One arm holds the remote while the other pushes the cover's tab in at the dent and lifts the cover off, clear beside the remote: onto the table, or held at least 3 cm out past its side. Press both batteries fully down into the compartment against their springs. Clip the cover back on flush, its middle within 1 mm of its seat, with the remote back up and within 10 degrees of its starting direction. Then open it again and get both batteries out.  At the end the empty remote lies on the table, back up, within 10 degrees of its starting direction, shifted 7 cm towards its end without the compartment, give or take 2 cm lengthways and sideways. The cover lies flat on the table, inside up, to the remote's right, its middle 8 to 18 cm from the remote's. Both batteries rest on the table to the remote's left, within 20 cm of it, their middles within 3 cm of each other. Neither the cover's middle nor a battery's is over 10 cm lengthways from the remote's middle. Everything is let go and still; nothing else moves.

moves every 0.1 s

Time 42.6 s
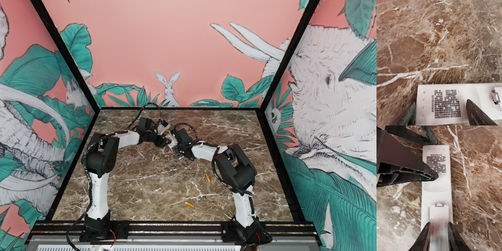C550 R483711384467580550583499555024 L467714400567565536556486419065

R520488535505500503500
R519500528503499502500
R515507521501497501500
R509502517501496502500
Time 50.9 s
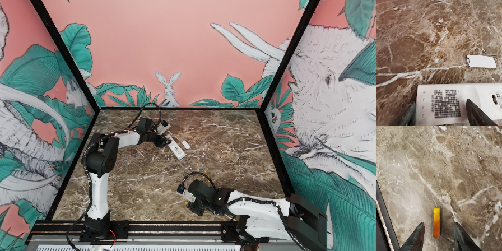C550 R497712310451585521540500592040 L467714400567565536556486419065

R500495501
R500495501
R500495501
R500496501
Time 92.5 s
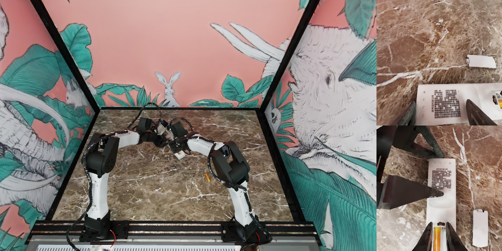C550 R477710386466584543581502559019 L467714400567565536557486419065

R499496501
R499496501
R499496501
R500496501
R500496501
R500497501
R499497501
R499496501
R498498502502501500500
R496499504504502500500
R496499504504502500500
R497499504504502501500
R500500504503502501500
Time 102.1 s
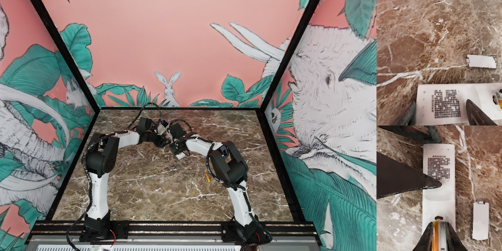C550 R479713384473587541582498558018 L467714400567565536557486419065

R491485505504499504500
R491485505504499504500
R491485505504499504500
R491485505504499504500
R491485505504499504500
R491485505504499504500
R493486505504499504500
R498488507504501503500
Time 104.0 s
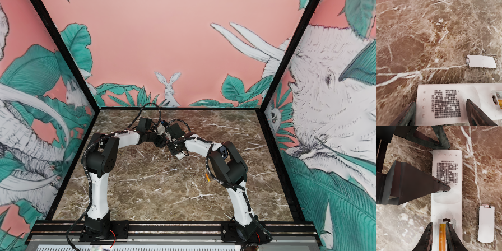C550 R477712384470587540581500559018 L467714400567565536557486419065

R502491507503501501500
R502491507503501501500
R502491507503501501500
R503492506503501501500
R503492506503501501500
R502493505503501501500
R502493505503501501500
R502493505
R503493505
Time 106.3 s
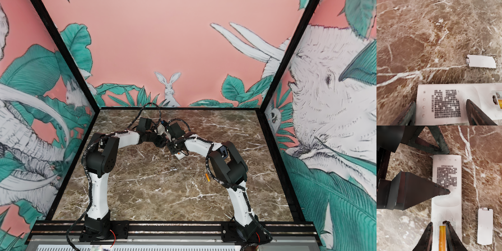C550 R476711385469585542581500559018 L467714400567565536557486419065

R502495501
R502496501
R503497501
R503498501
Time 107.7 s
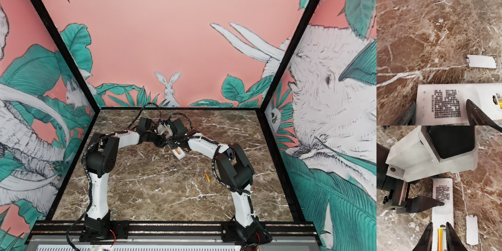C550 R475698388462577551581500559018 L467714400567565536557486419065

R505533498495501496500
R505535498494501495500
R505535498494501495500
R505533498494501496500
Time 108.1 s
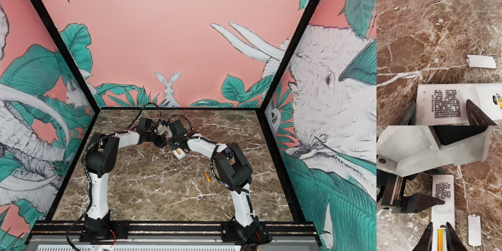C550 R475702388464579550581500559018 L467714400567565536557486419065

R505531498495501496500
R505527498496501496500
R505525498496501497500
R505525498496501497500
R505525498496501497500
R505524498496501497500
R505525498496501497500
R505524498496501497500
R505524498496501497500
R505524498496501497500
R505525498496501496500
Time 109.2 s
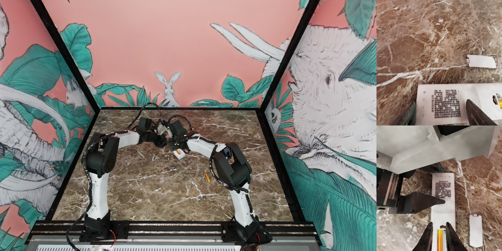C550 R475703388464579549581500559018 L467714400567565536557486419065

R505524498496501496500
R505522498496501497500
R504516498497501498500
R504514498498501498500
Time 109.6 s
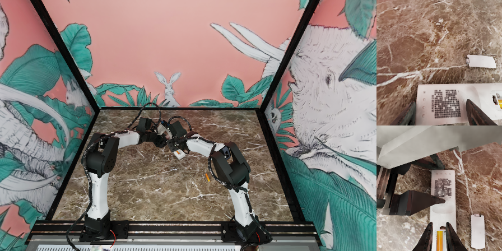C550 R475706388465580548581500559018 L467714400567565536557486419065

R504514498498501498500
R504514498498501498500
R503512499
R503512499
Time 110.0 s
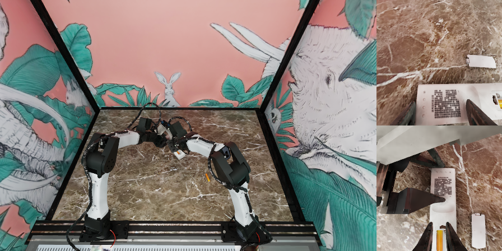C550 R475707387465581548581500558018 L467714400567565536557486419065

R503511500
R503511500
R502511499
R502510500
R503510500
R502510499
R502510500
R502510500
R503510500
R503510500
R503509500
R502509499
R503510499
R502509500498501498495
R503509500498501498495
R502509500498501498492
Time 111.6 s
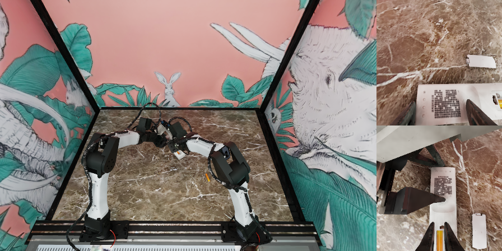C550 R475707387466581547581500558013 L467714400567565536557486419065

R502508500499501499493
R502508500
R502508500
R502508500
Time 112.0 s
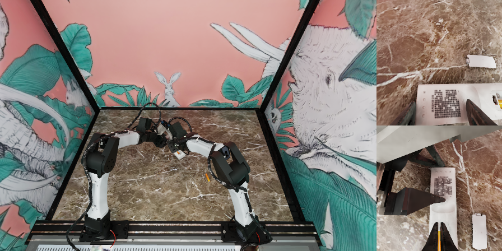C550 R475707387465581548581500558004 L467714400567565536557486419065

R503508499
R503508499
R503511500498500498500
R502512500498500497500
R504516498497500496500
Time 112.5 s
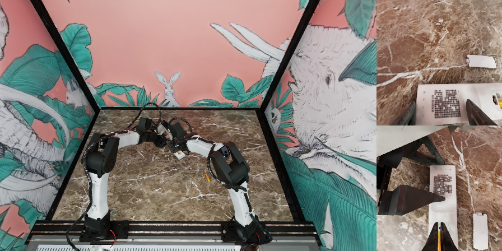C550 R476709387466582547581500558004 L467714400567565536557486419065

R505517495496500495500
R506514493495500495500
R507513491494500495500
R508513489494500495500
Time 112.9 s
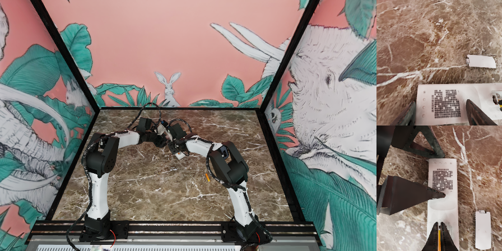C550 R477711386468584545582500558004 L467714400567565536557486419065

R508513489494499495500
R508514489494499495500
R508515489493499495500
R508516488493499494500
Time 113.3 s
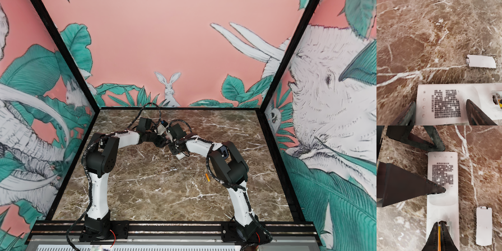C550 R478713385470585543581500558004 L467714400567565536557486419065

R508517489493499495500
R507514491494500495500
R506512492495500496500
R506512492495499496500
R506512492495499496500
R506512492495499496500
R506512492495499496500
R506512492495499496500
R506512492495500496500
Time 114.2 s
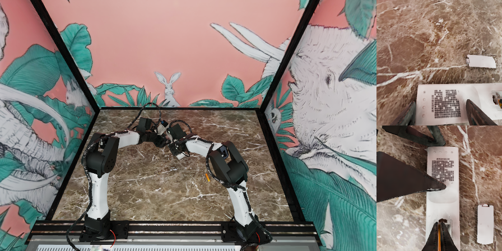C550 R478713384471586542582500558004 L467714400567565536557486419065

R506512492495500496500
R505512492496500496500
R505511492496500497500
R505511492496500497500
R505512492496500497500
R501504498499500499515
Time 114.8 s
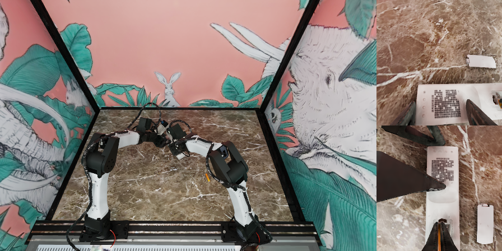C550 R478713385471586542582499558007 L467714400567565536557486419065

R498497504502500502515
R495496505503500503508
R493495505504500503500
R493495505504500503500
R494495505503499503500
R493480506505499504500
R492465507507500506500
R492461507508500506500
R492458507508500506500
R493471506506500504500
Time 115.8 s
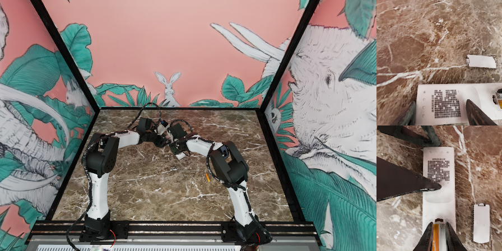C550 R479713385471586542582500557018 L467714400567565536557486419065

R494485505503500502500
R493486506504499503500
R492485507504499503500
R492485507504499503500
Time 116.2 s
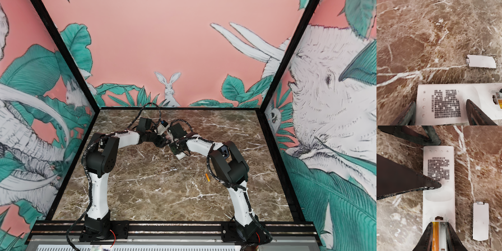C550 R479713385472587541582500557018 L467714400567565536557486419065

R492485507504500503500
R492486507504500503500
R492486507504500503500
R492487507504500504500
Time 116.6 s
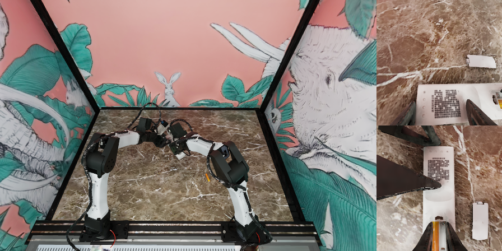C550 R479712385472587541582500557018 L467714400567565536557486419064

R492487507505499504500
R492487507505499504500
R492487507505500503500
R492487507505500503500
R492487507505500504500
R492487507504499504500
R492487507504499504500
R492487507505500504500
R492487507505500503500
R492487507505500503500
R493487507505500503500
R492487507504499504500
R492487507504499504500
R492487507505500504500
R492487507505500503500
R492487507505500503500
R492487507505500504500
R492487507504499504500
R492487507504499504500
R492487507505500503500
R492487507505500503500
R492487507505500503500
R490488508506499505500
R488490509507499506500
R487491510508499506500
R489492508507499505500
R490491507506499505500
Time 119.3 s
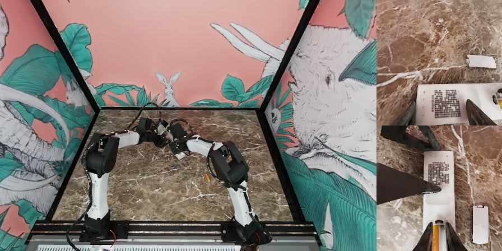C550 R479712386470585543582500557018 L467714400567565536557486419064

R490491506505499504500
R491491505505499504500
R491491505505499504500
R491491505505499504500
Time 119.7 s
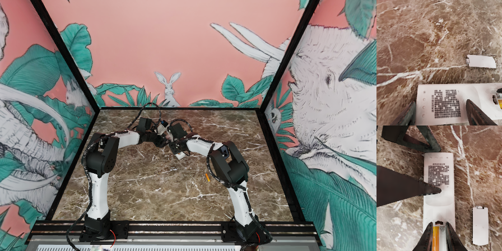C550 R478712386470585544582500557018 L467714400567565536557486419064

R492491505505499503500
R492491505505499503500
R492491505504499503500
R492491505504499503500
R491491505504499504500
R492491505504499503500
R492491505505499503500
R489468508509499506500
R486445511512499509500
R486446510512498509500
R486447510512498509500
R489475506507498505500
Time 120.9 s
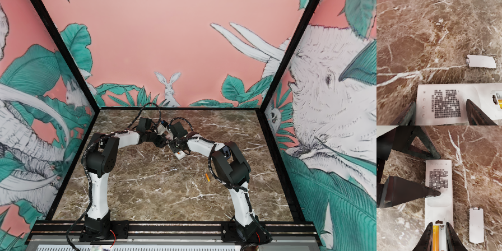C550 R478708387468583546582500557018 L467714400567565536557486419064

R492504502502499501500
R493505502
R492504502
R492496503503499503500
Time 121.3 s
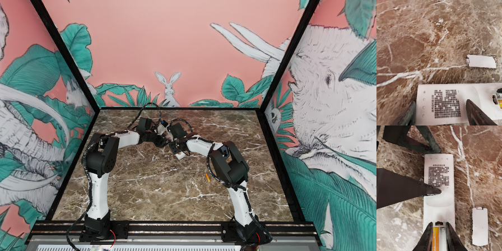C550 R478712386470585544582500557018 L467714400567565536557486419064

R491490503504499503500
R491490503504499504500
R491490504504499503500
R491490504504499503500
R491489504504499503500
R491489504504499503500
R491490504504499503500
R491489504504499503500
R491490504504499503500
R491490504504499503500
R491490504504499503500
R491489504504499504500
R491490504504499504500
R492490504504499503500
R492490504504499503500
R492490504504499503500
R492490504504499503500
R492490504504499503500
R492490504504499503500
R493491503504499503500
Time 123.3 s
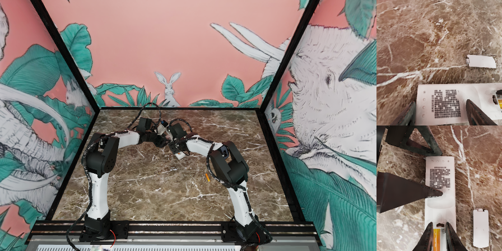C550 R477711387469584545582500558018 L467714400567565536557486419064

R495492503503499502500
R498493502
R499495501
R499495501
R499495501
R499495501
R499495501
R499495501
R499495501
R500495501
R500496501
R500496501
R500496501
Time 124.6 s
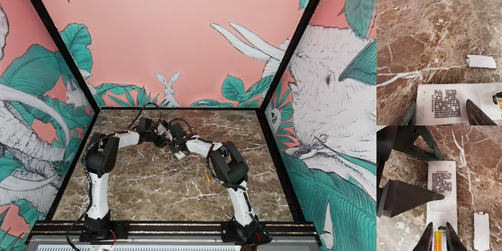C550 R476711387468583546581499558018 L467714400567565536557486419064

R500495501501500501495
R500496501501501501495
R500496500501501501492
R500496500500500501494
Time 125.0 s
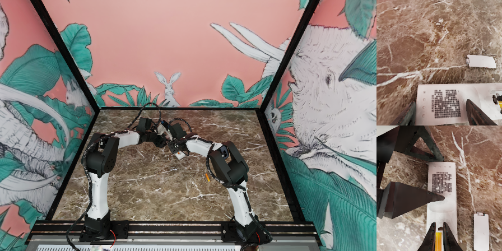C550 R476711387467582546581499558009 L467714400567565536557486419064

R500497500
R501497499
R501497499
R501497499
R500500500
R500502500
R501506497498500499500
R503511494496500498500
R505513492495499497500
R507515489493499496500
R508516487492499495500
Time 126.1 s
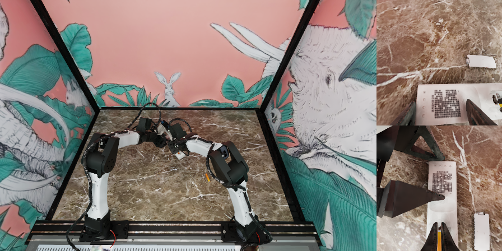C550 R476711387468583545581500559006 L467714400567565536557486419064

R509517487492500495500
R509517488492500495500
R508518488493500495500
R508519488493500495500
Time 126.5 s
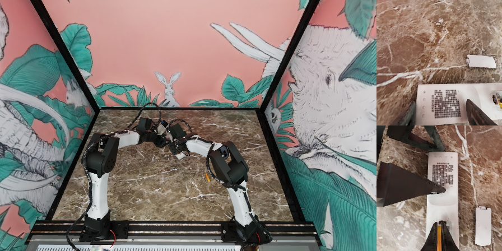C550 R478712385470585543581500559006 L467714400567565536557486419064

R508520488493500495500
R508520488493500495500
R508519489493500496500
R507518490494500496500
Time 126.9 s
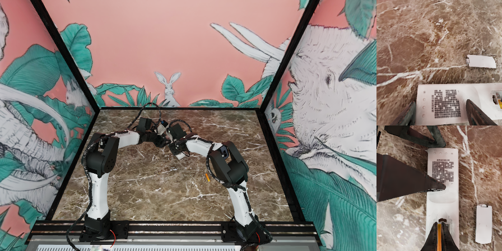C550 R478713384470586542581500559006 L467714400567565536557486419064

R506518490494500496500
R506518491494500496500
R506518491494500496500
R506517491494500496500
R506517491494500496500
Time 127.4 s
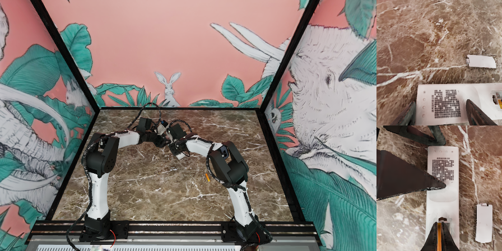C550 R478713384471586541581499559006 L467714400567565536557486419064

R506517492495500497500
R505517492495500497500
R505516492495500497500
R505516493495500497500
R505516493495500497500
R505516493495500497500
R505516493495500497500
R505516493495500497500
R504515493495500497500
R504515493495500497500
R504515493495500497500
R504515493495500497500
R504515493495500497500
R505514493496500497500
